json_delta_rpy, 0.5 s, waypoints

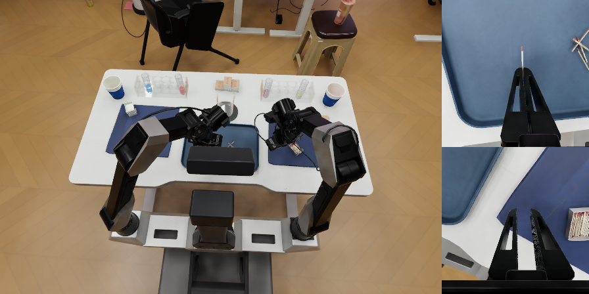R 281 -221 68, 19 13 -97, 52 -86 -1, 14. L 292 35 69, 41 -8 -91, -15 -99 2, 1. Camera -177 -21 909, 47 1 -88, 2 -100 1

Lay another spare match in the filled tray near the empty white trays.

{"right": {"position": {"x": -11.2, "y": 76.1, "z": -1.7}, "rotation": {"roll": -0.2, "pitch": -0.3, "yaw": -1.9}}, "left": {"position": {"x": 10.0, "y": 78.9, "z": 0.6}, "rotation": {"roll": 0.6, "pitch": -0.2, "yaw": -1.2}, "grip": 0.00}}
